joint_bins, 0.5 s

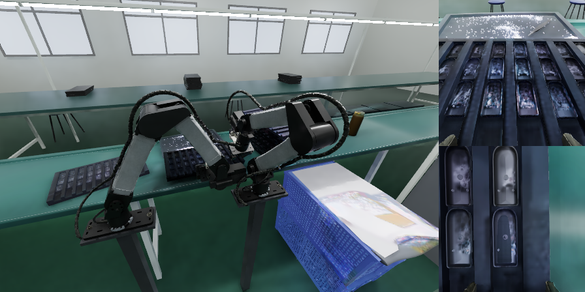R joints 10 49 24 -40 5 6, 196 -231 51, 43 -2 -90, 4 -100 4, 51. L joints -87 121 63 -30 -74 -89, 179 -79 47, 96 4 -28, 4 -100 0, 78. Camera -446 49 509, 83 -25 -50, -28 -96 0

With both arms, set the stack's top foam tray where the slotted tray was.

127 132 120 141 127 127 127 127 135 126 137 128 129 200
